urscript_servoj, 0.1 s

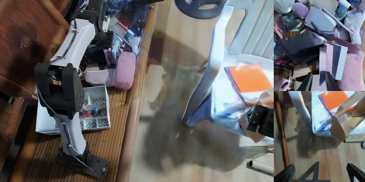R joints -14 77 98 -84 -6 -12, 276 -274 303, 45 1 -89, 0 -100 -2, 92. L joints 11 118 107 -59 0 -1, 469 320 136, 33 7 -94, 19 -98 0, 25. Camera 41 21 803, 37 13 -92, 33 -94 0
servoj([-0.2395, 1.3377, 1.7074, -1.4701, -0.1103, -0.2058]) # right
rq_move(0) # right
servoj([0.1894, 2.0536, 1.8643, -1.0287, 0.0083, -0.0129]) # left
rq_move(185) # left

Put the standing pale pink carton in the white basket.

servoj([0.1903, 2.0345, 1.8642, -1.0282, 0.0108, -0.0036]) # left
rq_move(198) # left
